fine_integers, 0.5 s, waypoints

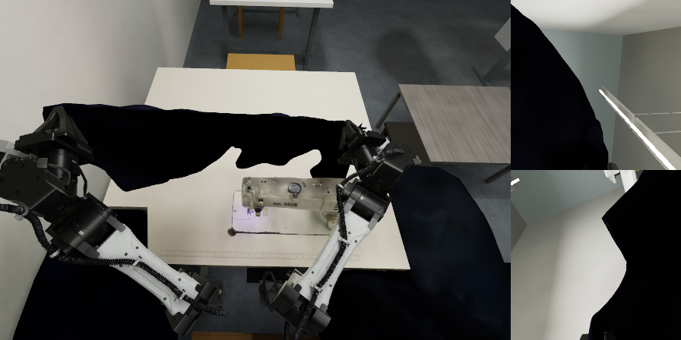R 349 -271 476, 98 17 -5, -10 34 -93, 9. L 246 336 604, 95 23 20, -22 7 97, 8. Camera -83 -32 953, 52 0 -85, 2 -100 2
34948,-27071,47614,-10677,12913,-7915,861,24575,33582,60369,8718,12507,13883,849

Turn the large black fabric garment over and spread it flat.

34926,-27097,47763,-10683,12890,-7984,0,24584,33597,60359,8720,12506,13886,0
